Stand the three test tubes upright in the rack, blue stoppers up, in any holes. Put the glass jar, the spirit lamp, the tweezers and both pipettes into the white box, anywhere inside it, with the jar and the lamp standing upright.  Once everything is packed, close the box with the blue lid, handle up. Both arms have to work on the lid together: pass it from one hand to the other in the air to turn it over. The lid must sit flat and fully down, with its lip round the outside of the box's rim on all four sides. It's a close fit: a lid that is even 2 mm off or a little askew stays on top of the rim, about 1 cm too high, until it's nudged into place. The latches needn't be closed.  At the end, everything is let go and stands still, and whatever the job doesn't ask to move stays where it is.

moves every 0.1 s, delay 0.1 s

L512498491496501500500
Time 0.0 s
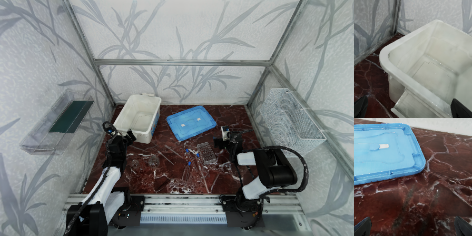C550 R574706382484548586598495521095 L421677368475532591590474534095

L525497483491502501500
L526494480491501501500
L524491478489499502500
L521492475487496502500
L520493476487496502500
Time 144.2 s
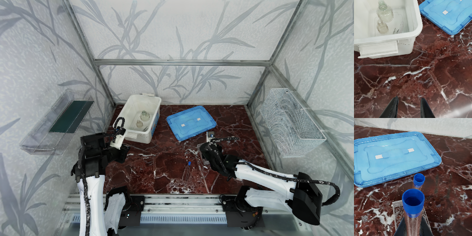C550 R546681354500549587600492505014 L439659335524571567594501466026

R500476513525504509500
R498479511519503509500
R496482508514502508500
R495488506510501506500
R496494505507501504500
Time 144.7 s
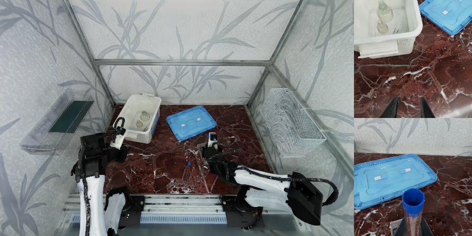C550 R547679357501530595600497500014 L439659335524571567594501466026

R497496503505500503500
R496494502504500503500
R497493502503500503500
R497493502503500503500
R497494502503499502500
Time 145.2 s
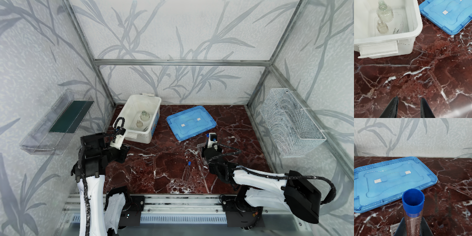C550 R547679358502528596600498499014 L439659335524571567594501466026

R497493502503499502500
R497494502503499502500
R497494502502500502500
R497495502502500503500
R497495502502500502500
R497495502502500502500
R497495502502500502500
R497495502502499502500
R497494502502499502500
R497495502502500502500
R497495502502500503500
R497495502502500503500
R497494502502499502500
R497495502502499502500
R497495502502499502500
R497495501502499503500
R497494502502500503500
R497495502502500503500
R497494502502499502500
R497494502502499502500
R497494502502499502500
R497495502502500503500
R497494502502500503500
R497494502502500503500
R497494502502499502500
R497495501502499502500
R497495502502500502500
R497495502502500503500
R497495502502500502500
R497494502502500502500
R497495501502499502500
R497495501502500502500
R497495502502500502500
R497495502502500502500
R497495501502500502500
R497494502502500503500
R497495502502500503500
R497494501502499502500
R497495501502499502500
R497495502502500502500
R497495501502500502500
R497495502502500502500
R497495501502500503500
R497495501502500502500
R497494501502500502500
R497494502502499502500
R497494502502499502500
R497495502502500502500
R497494502502500503500
R498495502502500503500
R497495501502500502500
R497495502502499502500
R498495502502500502500
R497495502502500502500
R498495501502500502500
R498495501502500502500
R498495501502500502500
R498495502502500502500
R497495501502500502500
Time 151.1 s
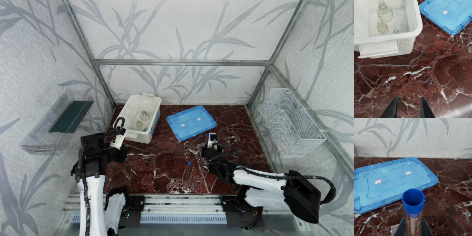C550 R547679358501527596600498499014 L439659335524571567594501466026

R498495501
R498496501
R498496501
R498496501
R498496501
R498496501
R498496501
R499497501
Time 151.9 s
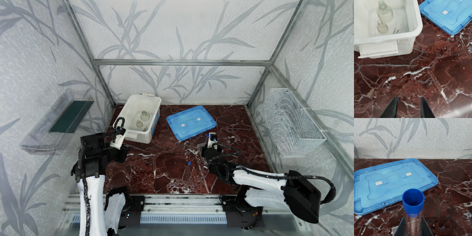C550 R546678358501526596600499499014 L439659335524571567594501466026

R499498501
R499504501
R499508501
R499513500
R501515500
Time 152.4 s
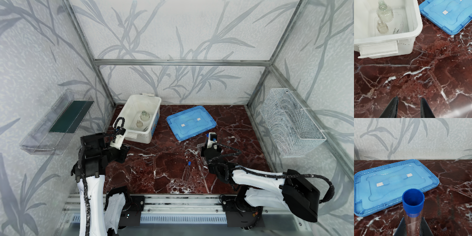C550 R546679358501526597600500499014 L439659335524571567594501466026

R501515500
R500514500
R500513500
R500513500
R501514500
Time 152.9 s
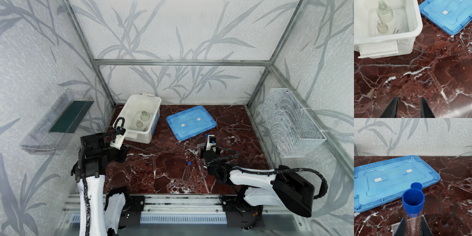C550 R546685358501526597600499499014 L439659335524571567594501466026

R501514499
R501511499
R501509500
R500509500
R500510500
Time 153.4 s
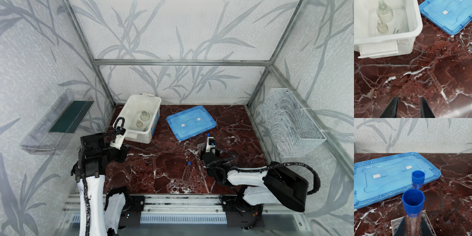C550 R546689358501526597600499499014 L439659335524571567594501466026

R501510500
R501506499
R501503499
R501502500
R501503499
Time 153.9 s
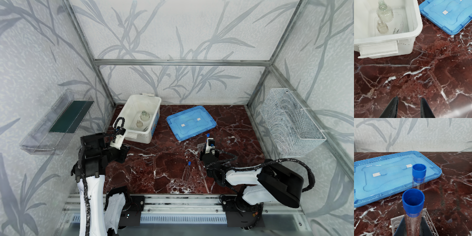C550 R546691358501525597600500499014 L439659335524571567594501466026

R501503499
R502503499
R502503499
R501503499
R502504499
R502504499
R502504499
R502504499
R502504499
R501503499
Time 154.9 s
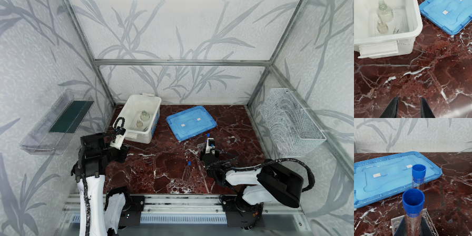C550 R546691358501525597600500499014 L439659335524571567594501466026

R501502500
hold
R500501500500499500516
R500501500500499500516
R500501500500499500509
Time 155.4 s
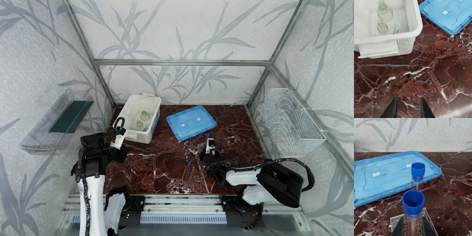C550 R546692358501525597600500499024 L439659335524571567594501466026

hold
hold
hold
R499502500
R499502500
R498501500
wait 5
R499495489
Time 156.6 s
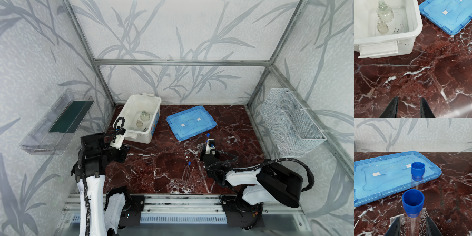C550 R546692358501525597600500499029 L439659335524571567594501466026

R499490479
R499486474497501500500
R504487475495504500500
R504493481490506499500
R502495485486507499500
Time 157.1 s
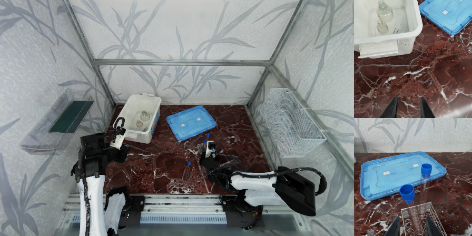C550 R543687351495527596600503504029 L439659335524571567594501466026

R500498486483507499500
R500502485480506499500
R500506484478506499500
R498509483475505498500
R496510481473504499500
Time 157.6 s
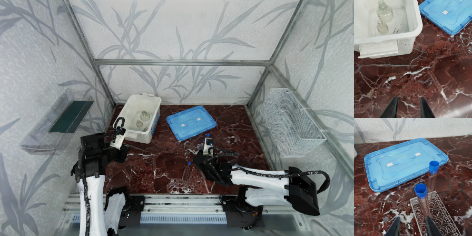C550 R538683347498545590600508498029 L439659335524571567594501466026

R495509479472503500500
R496510478472503500500
R495511478471503500500
R496512479471504499500
R496512479471504499500
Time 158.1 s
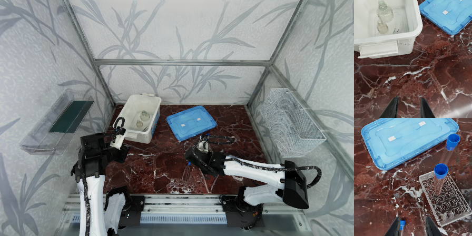C550 R531684342497570572599511494029 L439659335524571567594501466026

R498515481471505499500
R498518482471505499500
R498521482470504498500
R497521482470504498500
R496520482471503498500
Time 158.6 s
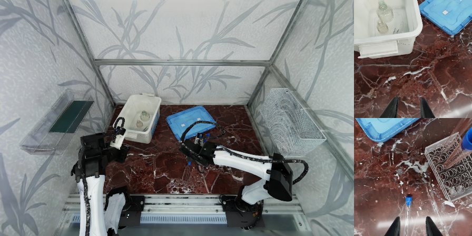C550 R526689338498589545599509486029 L439659335524571567594501466026

R495519481471503499500
R495518481471503499500
R496517481471504499500
R500511484478503498500
R501509483480502498500
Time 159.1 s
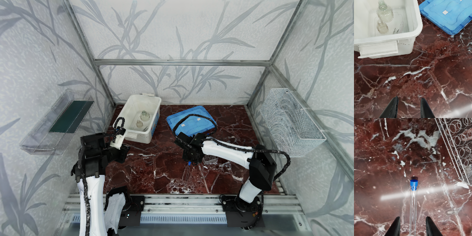C550 R521697336497598517598506481029 L439659335524571567594501466026

R502506484481502498500
R501506486482502498500
R504507488486501497500
R507507488489500496500
R508506489492500496500
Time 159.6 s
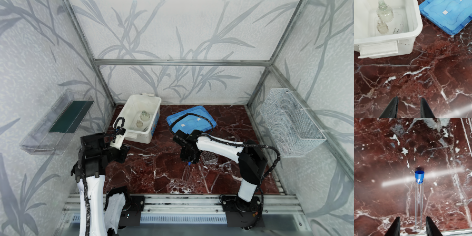C550 R517701334495600499597504477029 L439659335524571567594501466026

R509506491493500496500
R509507492494500496500
R510506493495500496500
R510505493495500496500
R511504493495500495500
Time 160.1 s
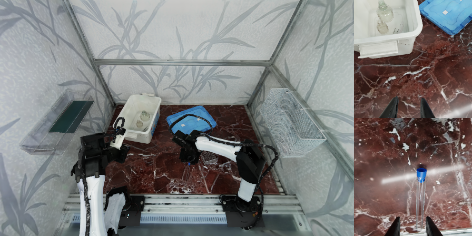C550 R517703333494600496597505477029 L439659335524571567594501466026

R512504493495500495500
R512503493495500495500
R512503494496500495500
R511502493496500495500
R511502493496500495500
R511503493496500495500
R511503493496500495500
R511502493496500495500
R511502493496500495500
R511503493496500495500
R511503493496500495500
R511502493496500495500
R511502493496500495500
R511503493496500495500
R511503493496500495500
R511503493496500495500
R512502493496500495500
R512502493496500495500
R511502493496500495500
R511502493496500496500
R510515492493500496506
R509526491491500497506
R508529491490500498500
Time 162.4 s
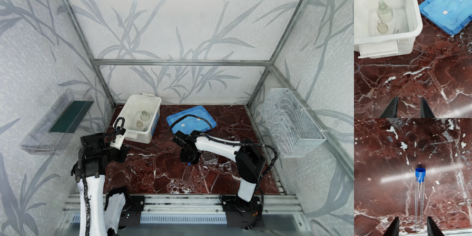C550 R517705332495600494597503477033 L439659335524571567594501466026

R505527492491500499500
R502520493492500500500
R501516494493500501500
R503515493493500500500
R505513493494500499500
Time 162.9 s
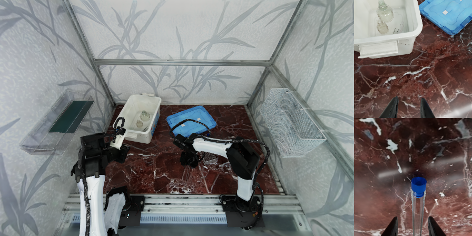C550 R518714331495599485597502477035 L439659335524571567594501466026

R505511493494499499500
R505510494494499499500
R506510494494500499500
R506511493494500498500
R507508492495500498500
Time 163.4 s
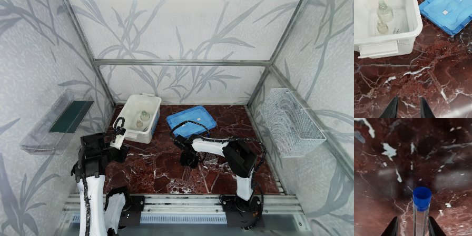C550 R517718331493598483597502477035 L439659335524571567594501466026

R506505493495500498500
R507502493496500498500
R506501494496500498500
R507501494496500497500
R507501494496500497500
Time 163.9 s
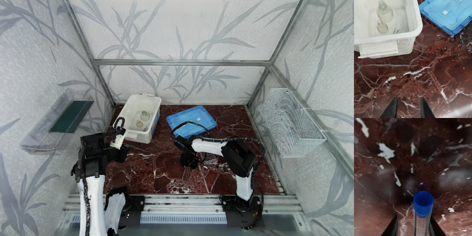C550 R517719330493598481597503477035 L439659335524571567594501466026

R507501494497500497500
R507501494497500497500
R508501494497500497500
R507501494497500497500
R508501494497500497500
R507501494497500497500
R507501494497500497500
R508501494496500497500
R507501494496500497500
R507501495497500497500
R507501494497500497500
R508501494497500497500
R508501494497500497500
R507501494497500497500
R507501494497500497500
R507501494497500497500
R508501494496500497500
R507501494496500497500
R507501494497500497500
R507501495497500497500
R507501495497500497500
R507501494497500497500
R507501494497500497500
R507501494497500497500
R507501495497500497500
R507501494497500497500
R507501495497500497500
R507501494497500497500
R507501494497500497500
R507501495497500497500
R507501495497500497500
R507501495497500497500
R507501495497500497500
R507501495497500497500
R506501495497500497500
R504501497
R503501498
hold
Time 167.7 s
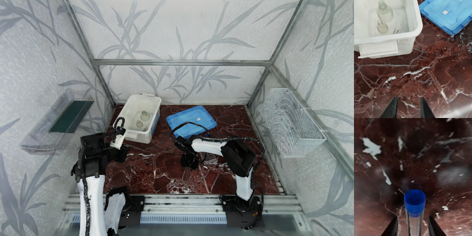C550 R519720329495598479597500477035 L439659335524571567594501466026

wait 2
R501500500500500500495
R501500500500500500495
R501500500500500500494
R500501500500500500494
R500501500500500500494
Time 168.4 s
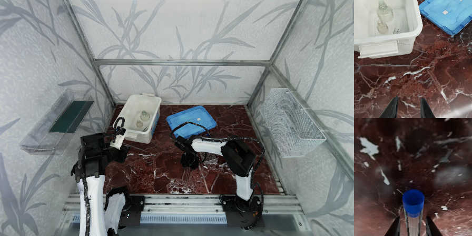C550 R519720329495598478597500477028 L439659335524571567594501466026

R500500500500500500494
R500500500500500500494
R500501500500500500494
R500501500500500500494
R500500500500500500494
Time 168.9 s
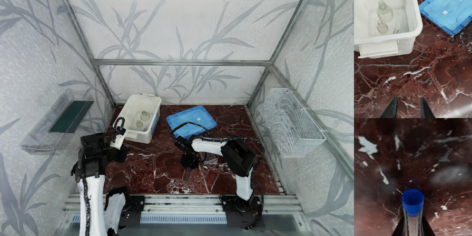C550 R519720329495597478597500477017 L439659335524571567594501466026

R500500501501500500494
R500501501501500500494
R500501501501500500495
R500500500500500500507
hold
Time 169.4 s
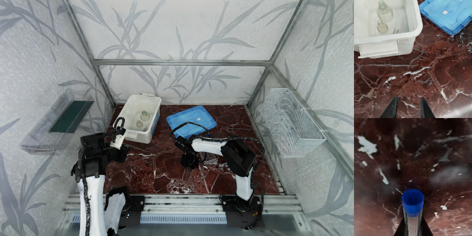C550 R519720329495597478597500477014 L439659335524571567594501466026

hold
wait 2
R501485503503500499500
R502470505506500499500
R504459508511500498500
R503450512517501499500
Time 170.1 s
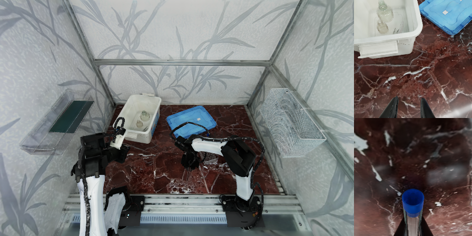C550 R520718328498597477597497477014 L439659335524571567594501466026

R505450513523501499500
R507455512526502498500
R508461512528502497500
R512466513529503496500
R513468514530504495500
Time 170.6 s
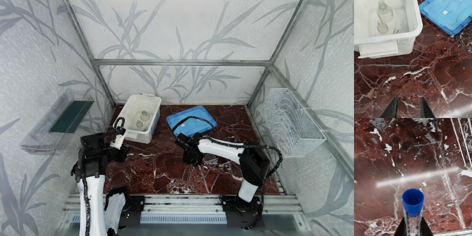C550 R523703331500600501598500478014 L439659335524571567594501466026

R513467516532505496500
R512465517533505497500
R512463518534505498500
R511462521535504499500
R511462521535504499500
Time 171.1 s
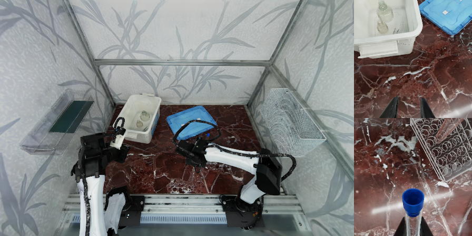C550 R528696332508596528597498478014 L439659335524571567594501466026

R507470519527504501500
R501476516520504503500
R498482514514503504500
R496484510511503505500
R495485508510502505500
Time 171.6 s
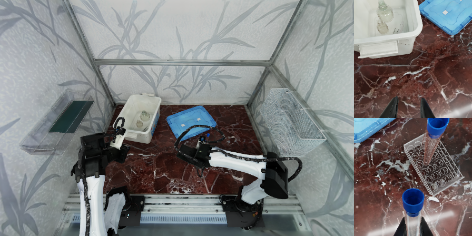C550 R532690336514586549597498477014 L439659335524571567594501466026

R495486507509502505500
R495486507509501505500
R495486507508501505500
R495487507508501505500
R494486506508501505500
R494486506508501505500
R494486506508501505500
R495486507508501505500
R495486507508501505500
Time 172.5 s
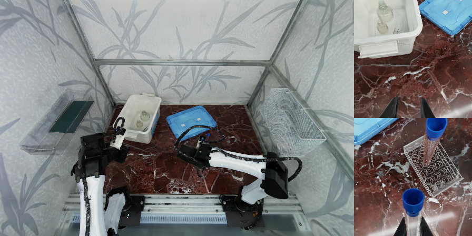C550 R532690336514585550597498476014 L439659335524571567594501466026

R495487506507501505500
R496489505506501505500
R496489505506501505500
R496489504506501504500
R496490504506501504500
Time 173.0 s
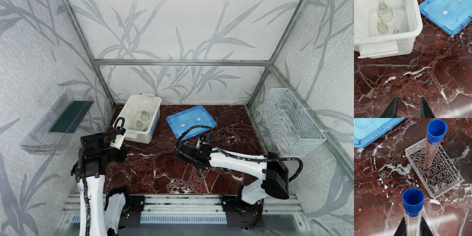C550 R532689337513585552597500476014 L439659335524571567594501466026

R496491504505501504500
R497491504505501504500
R497491504505501504500
R497491504505501504500
R497491504505501504500
R497491504505501504500
R497492504505501503500
R498495503503501502500
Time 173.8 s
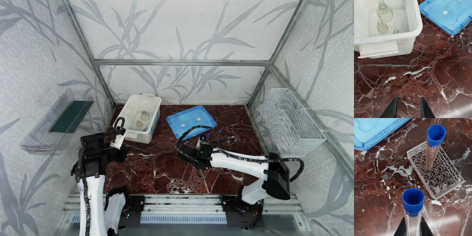C550 R531688337511584554597502476014 L439659335524571567594501466026

R499498502
hold
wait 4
R504493504508500498500
R509487507516500497500
R514483509522500495500
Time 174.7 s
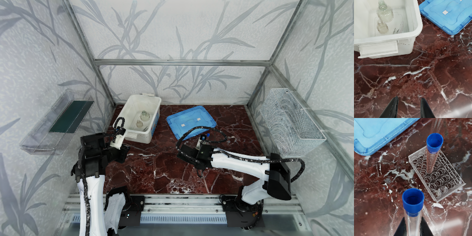C550 R531686338512581558597504476014 L439659335524571567594501466026

R517480512525500494500
R517479515527500493500
R517479516528499492500
R516479516528499492500
R515478516528498492500
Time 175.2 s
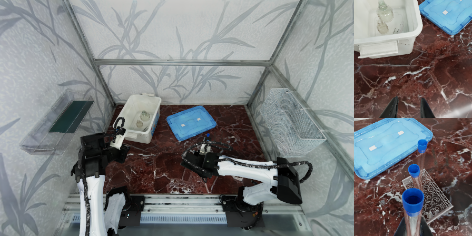C550 R537682341516562577597503478014 L439659335524571567594501466026

R513478515527498493500
R511480514525498493500
R505482511519499495500
R503485510516500496500
R502488509514500496500
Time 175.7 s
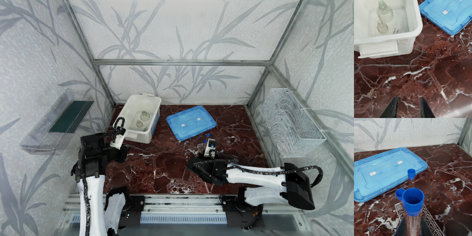C550 R544677345517534593598501482014 L439659335524571567594501466026

R503493507510500497500
R500496505507500499500
R498497505504501500500
R499503504
R500506503
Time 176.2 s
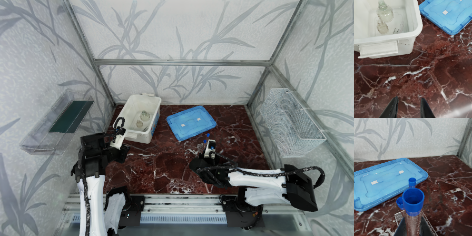C550 R544676346516524596599500484014 L439659335524571567594501466026

R500507503
R500506503
R500503503
R501503502
R501503502
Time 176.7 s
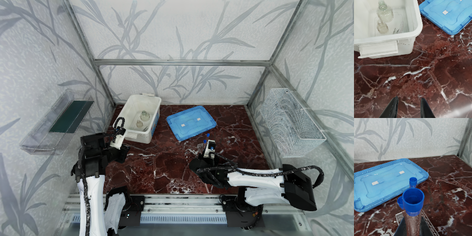C550 R544677346516524596599501484014 L439659335524571567594501466026

R501504502
R501504502
R501504502
R501504502
R501504502
R501504502
R501503502
R501501502
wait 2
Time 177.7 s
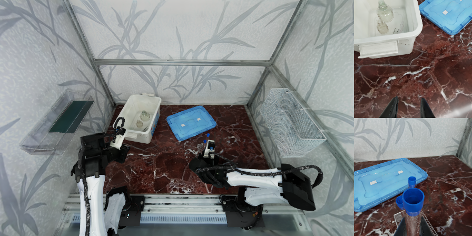C550 R544678347517524596599499483014 L439659335524571567594501466026

hold
hold
R500505500
R500510500
R500513500
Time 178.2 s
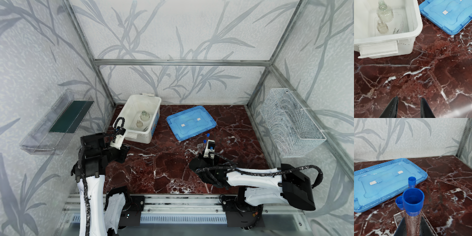C550 R544678347517524596598499483014 L439659335524571567594501466026

R499513500
R498512500
R498512501
R498512501
R498512501
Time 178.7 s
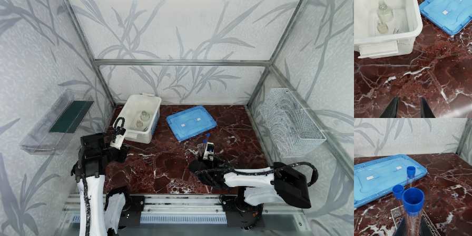C550 R545684347518524596598498482014 L439659335524571567594501466026

R498514500
R498513500
R497510500
R497508500
R497508500
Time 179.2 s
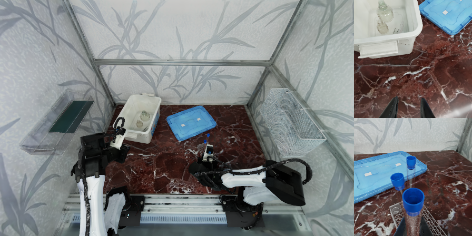C550 R545689347518523596598497482014 L439659335524571567594501466026

R498509500
R498509500
R497505500
R497502501
R497500500
